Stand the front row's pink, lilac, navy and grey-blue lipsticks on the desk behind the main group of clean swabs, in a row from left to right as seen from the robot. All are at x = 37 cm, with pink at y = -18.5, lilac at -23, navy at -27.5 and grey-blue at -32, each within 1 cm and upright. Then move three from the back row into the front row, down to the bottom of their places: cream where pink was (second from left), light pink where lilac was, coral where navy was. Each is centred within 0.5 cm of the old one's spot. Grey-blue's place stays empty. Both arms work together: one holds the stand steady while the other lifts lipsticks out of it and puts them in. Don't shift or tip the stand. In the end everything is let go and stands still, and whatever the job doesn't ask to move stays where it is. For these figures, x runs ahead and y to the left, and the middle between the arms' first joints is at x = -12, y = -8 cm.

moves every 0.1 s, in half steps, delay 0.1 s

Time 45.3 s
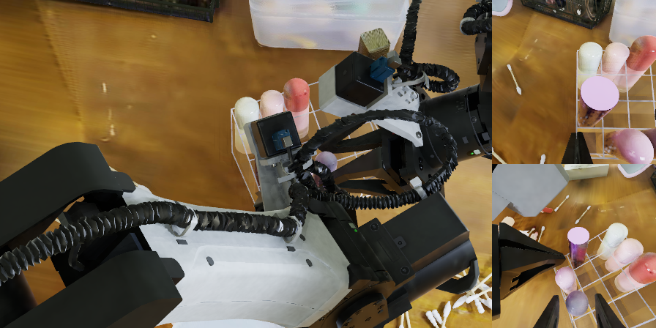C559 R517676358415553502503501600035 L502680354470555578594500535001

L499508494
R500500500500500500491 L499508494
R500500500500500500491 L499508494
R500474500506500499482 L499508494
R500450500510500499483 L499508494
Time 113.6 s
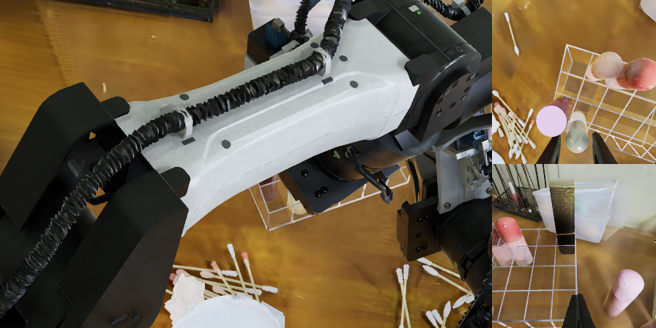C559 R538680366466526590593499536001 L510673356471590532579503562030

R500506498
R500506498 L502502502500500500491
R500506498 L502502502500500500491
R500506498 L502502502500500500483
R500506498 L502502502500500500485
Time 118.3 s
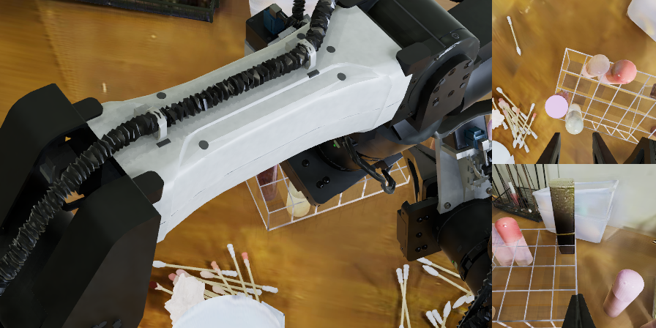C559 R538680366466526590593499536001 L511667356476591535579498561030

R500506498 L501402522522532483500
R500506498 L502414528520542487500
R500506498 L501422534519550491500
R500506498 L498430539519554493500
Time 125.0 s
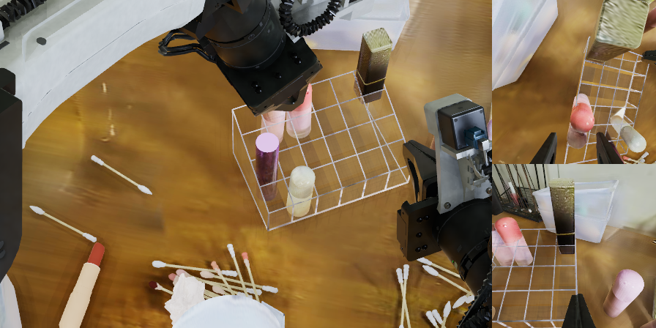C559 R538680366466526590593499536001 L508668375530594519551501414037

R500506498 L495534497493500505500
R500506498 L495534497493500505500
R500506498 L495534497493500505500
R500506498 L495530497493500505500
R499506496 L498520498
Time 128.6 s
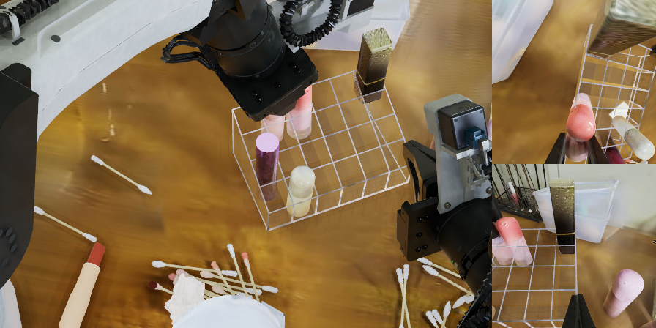C559 R538680366466526590593499536001 L508670374528595516551500414021

R499506496 L495382493522500487490
R499506496 L495412493515500490490
R500506498 L493442491509500495490
R500506498 L495464493506498497490
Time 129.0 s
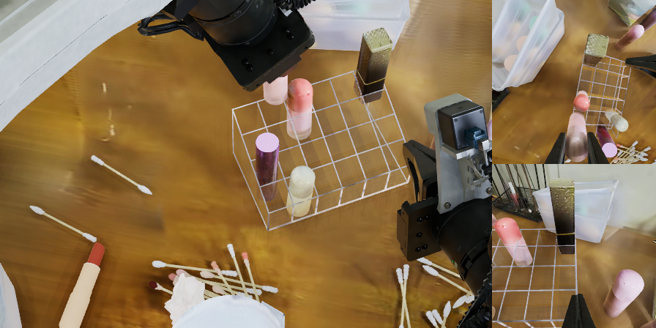C559 R538680366466526590593499536001 L507655374534590525551505414021

R500506498 L499468492505496495490
R500506498 L506462487507492493490
R500506498 L515458480509486491490
R499506496 L527454474508476489490
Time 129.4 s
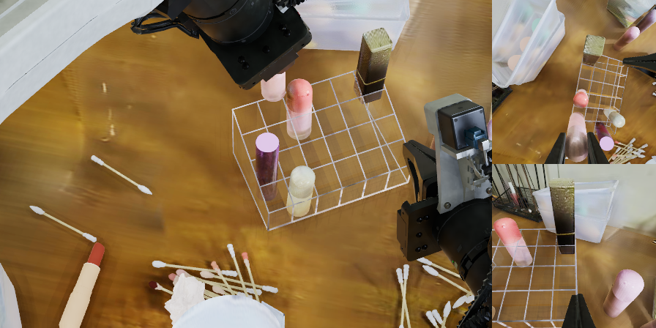C559 R538680366466526590593499536001 L506653372534590526552505415021

R500504498 L542454468510468484490
R500506498 L547468463508462485490
R500506498 L541480462506456485490
R500504498 L532496471504456487490
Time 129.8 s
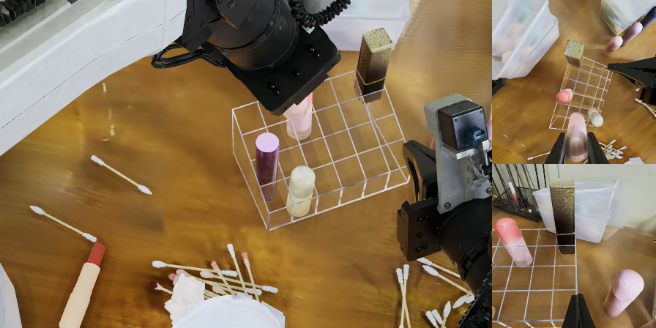C559 R538680366466526590593499536001 L511650365534589530561504421021

R500504498 L525504480505458489490
R499506496 L519500493505466491490
R500506498 L516496500505472491490
R500506498 L517494504507478493490
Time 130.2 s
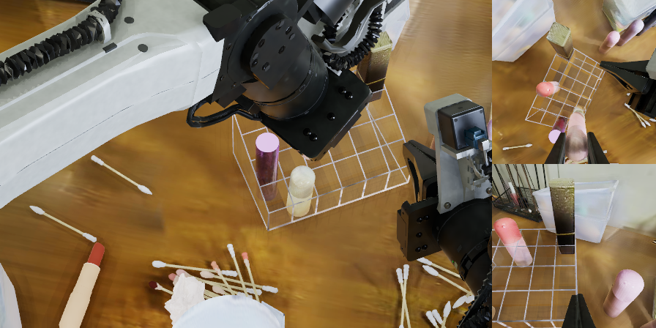C559 R538680366466526590593499536001 L514654359529590533572503431021

R500506498 L516500502505482493490
R500504498 L516504500505486495490
R500506498 L514502502505490495490
R500506498 L513504506506492497490
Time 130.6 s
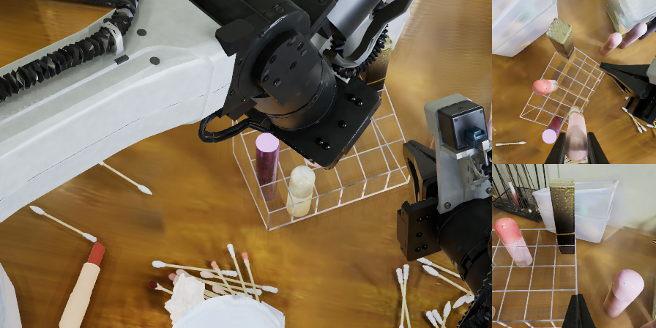C559 R538680366466526590593499536001 L515656358527590534576502435021

R500506498 L513506508504492497490
R500506498 L515510506504494499490
R500506498 L515514506
R500506498 L515512506
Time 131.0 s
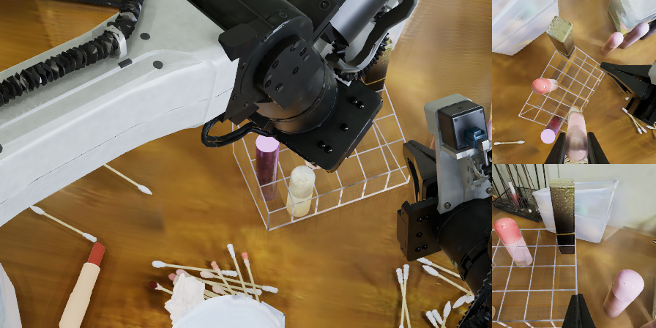C559 R538680366466526590593499536001 L515656358526590535577502436020

R500506498 L513514508
R500506498 L511514508
R499506496 L511514508
R500506498 L511514508
R500506498 L511514508
R500504498 L511514506
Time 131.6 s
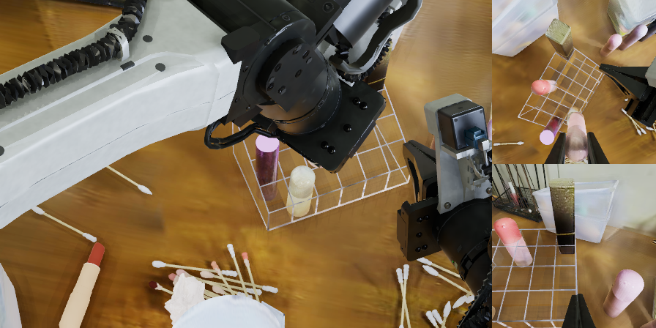C559 R538680366466526590593499536001 L516656358527589536577503436020

R500506498 L507512503
R500506498 L502508502
R500506498
R500506498
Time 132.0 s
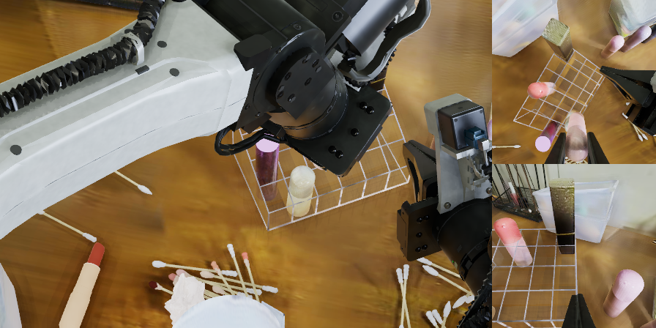C559 R538680366466526590593499536001 L517658358526589537578503437020

R500506498
R500504498
R500504498
R500506498 L502506500
R499506496 L502514500498500502490
R500504498 L504524501496500503490
R500506498 L506532501495500505490
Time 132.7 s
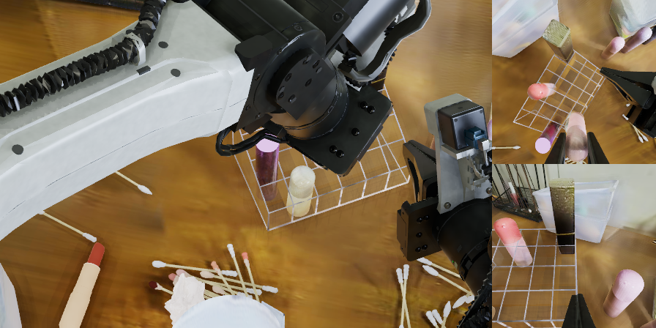C559 R538680366466526590593499536001 L517658359526589537578503438020

R500504498 L506528499
R500506498 L506522499
R499506496 L506514499498502500490
R500506498 L504514501498502502490
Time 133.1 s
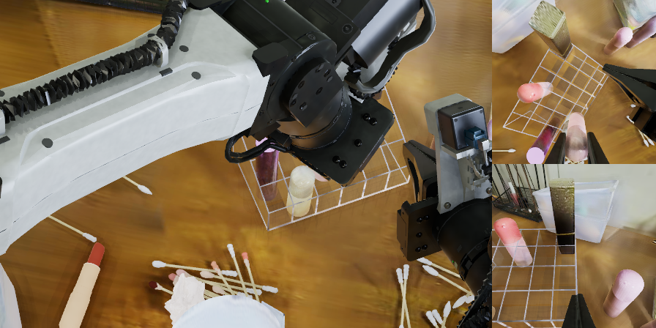C559 R538680366466526590593499536001 L518663359524591535578504438020

R500506498 L504518501
R500506498 L504520499496500503490
R500504498 L504518501
R500506498 L504510499
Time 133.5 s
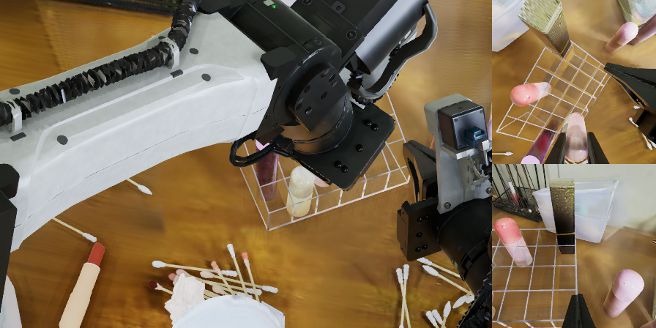C559 R538680366466526590593499536001 L518666359522591534578504438020

R500506498 L502506500
R500506498 L502504498
R500506498 L500504498
R500506498 L500504498
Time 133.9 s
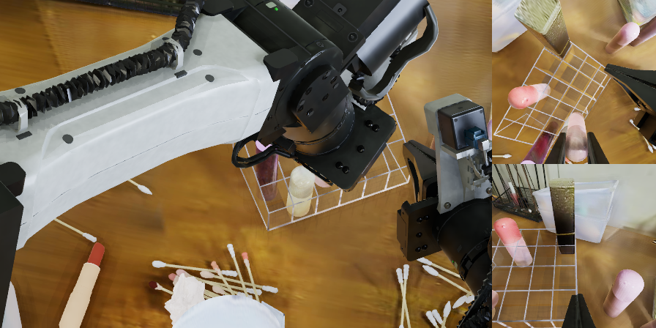C559 R538680366466526590593499536001 L518667359522591534578504438020

R500506498 L500504498
R500504498
R500506498
R500506498
R500506498
R500506498
R500506498
R500506498
R500506498 L500508500498500502490
R500506498 L500514500
R500506498 L502520500496500503490
R500506498 L502522502
R500504498 L504522499496500503490
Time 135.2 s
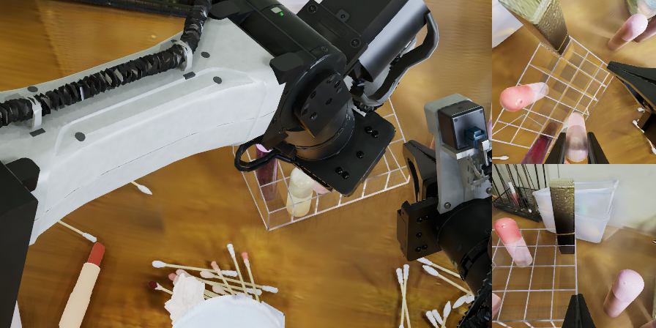C559 R538680366466526590593499536001 L518669359521592532578504438020

R500504498 L506524497496502503490
R500506498 L505520495
R500506498 L505518495
R500506498 L505514495496502503490
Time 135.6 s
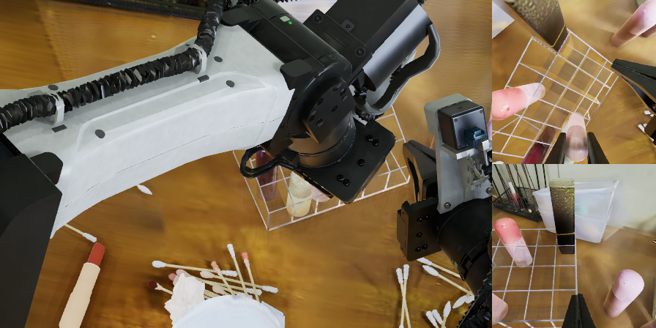C559 R538680366466526590593499536001 L518673359519593531578505438020

R500506498 L505512495
R500506498 L505514493
R500504498 L505512493
R499506496 L505510493
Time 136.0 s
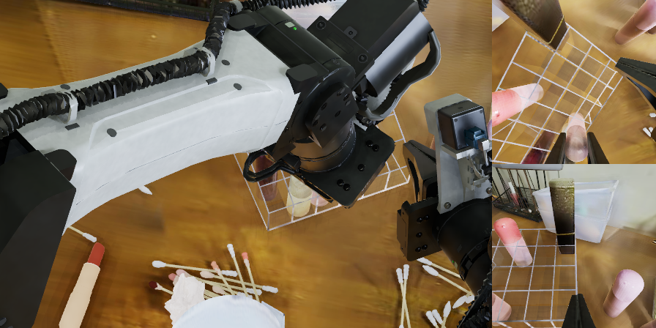C559 R538680366466526590593499536001 L518675359518593531578506438020

R500504498 L505514493496502501490
R500504498 L505514493
R500506498 L503510493
R500506498 L501508492
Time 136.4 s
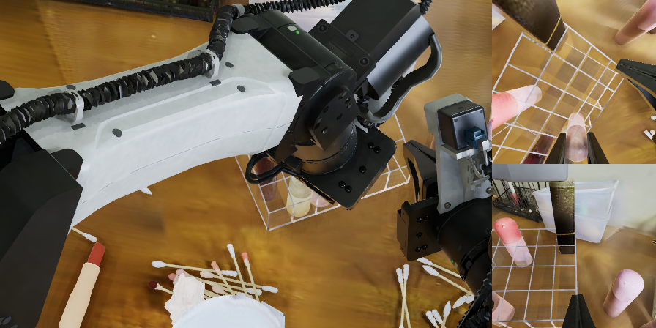C559 R538680366466526590593499536001 L519676360518593531578506438020

R500504498 L501508492
R500506498 L501506492
R500504498 L501506492
R500506498 L501506494
R500506498 L501506494
R500506498 L501506494
R500504498 L501506494
R500504498 L501506494
R499506496 L501506494
R499506496 L499506494
R500504498 L499506494
R500504498 L499504496498500500514
R500504498 L500500500500500500510
R500504498 L500474500503500495507
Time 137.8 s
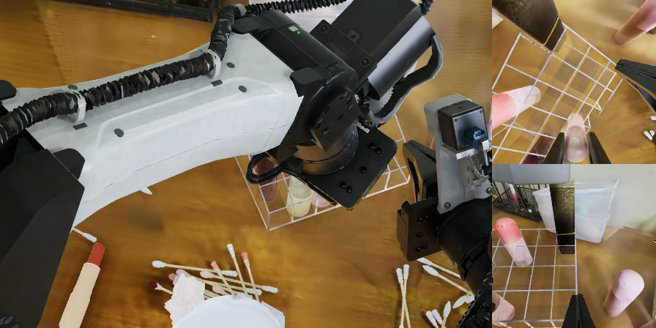C559 R538680366466526590593499536001 L519677359519593531578505437027

R500506498 L495442507509498493500
R500504498 L495406505514498486500
R500506498 L495370507519498479500
R500504498 L496356517523500476500
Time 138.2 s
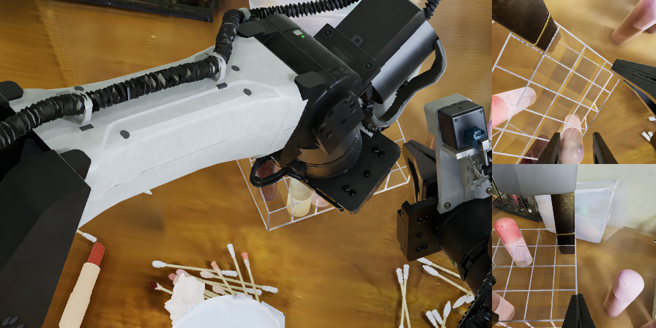C559 R538680366466526590593499536001 L520676359519593530577505437031

R499506496 L500350530525502476500
R500506498 L497356563527508476500
R500506498 L493360592527516478500
R499506496 L485382581526514482506
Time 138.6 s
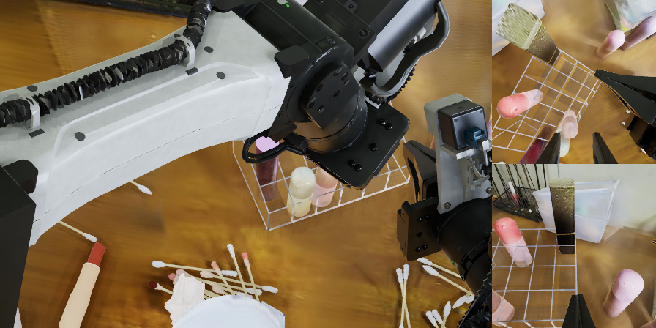C559 R538680366466526590593499536001 L522664360527590533576501434031

R500506498 L467420582519518491506
R500506498 L461462564512524500500
R499506496 L464476558508526503500
R500504498 L463486550507520503500
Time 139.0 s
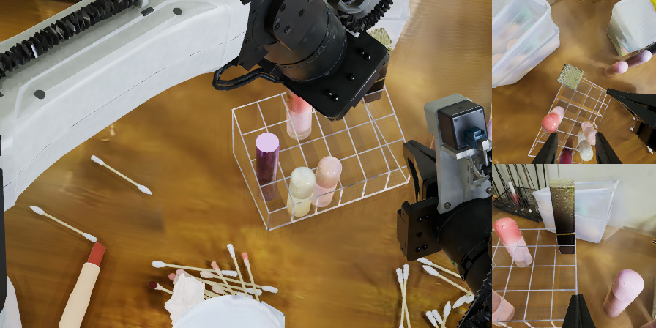C559 R538680366466526590593499536001 L519657371534588533570500429036

R500506498 L469488535507516503500
R500506498 L477486525506514501500
R500504498 L481482525506510499500
R500504498 L482478527508508499500
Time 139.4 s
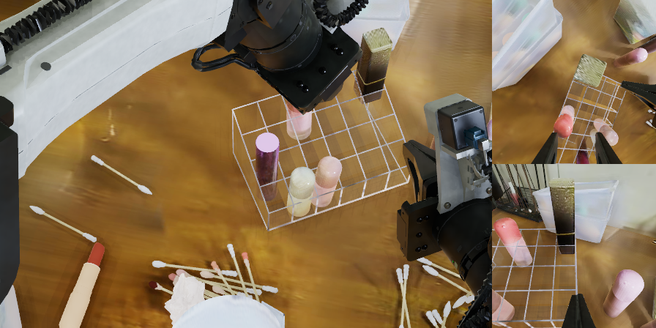C559 R538680366466526590593499536001 L515662373533591526565499424036

R500506498 L480472529510504499500
R500504498 L484472529512502498500
R500504498 L486474528512502498500
R499506496 L488476528510502499500
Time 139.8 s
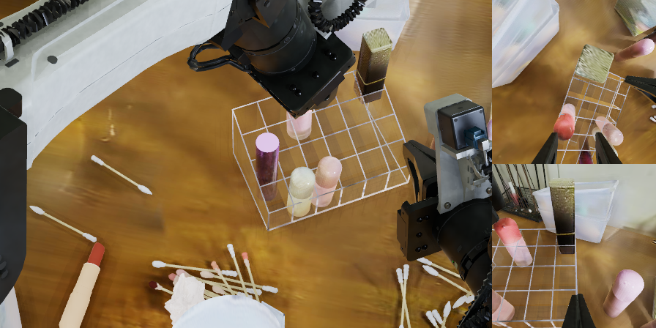C559 R538680366466526590593499536001 L514664373532592523563498422036

R500504498 L488476528510500499500
R500506498 L488472530512500496500
R500504498 L486464528514500496500
R499506496 L486464528514500496500
